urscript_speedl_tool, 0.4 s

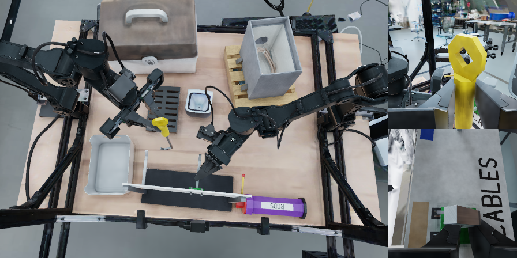R 11 712 70, -69 13 -72, 2 99 16, 7. L -74 559 165, 78 9 -62, -62 -1 -78, 18. Camera 942, 0 96 27, 100 0 0

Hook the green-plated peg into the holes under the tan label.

speedl(in_tool([0.000, 0.001, 0.001, 0.00, -0.01, 0.00]), a=5) # right
rq_move(141) # right
speedl(in_tool([0.000, 0.000, 0.000, 0.00, 0.00, 0.00]), a=5) # left
rq_move(255) # left
